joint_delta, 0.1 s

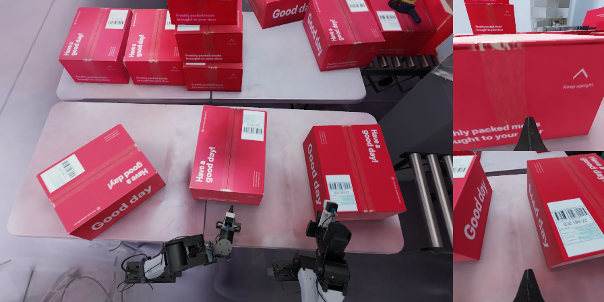R joints -11 29 54 -60 0 0, 182 -343 280, 80 -14 -58, -19 -98 -1, 0. L joints -76 123 38 85 -64 0, 243 -33 111, 98 -20 -1, -20 -98 -2, 0. Camera -17 0 1248, 42 -1 -91, -1 -100 1

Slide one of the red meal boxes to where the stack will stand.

R502496505506512504500 L489526517495454485500
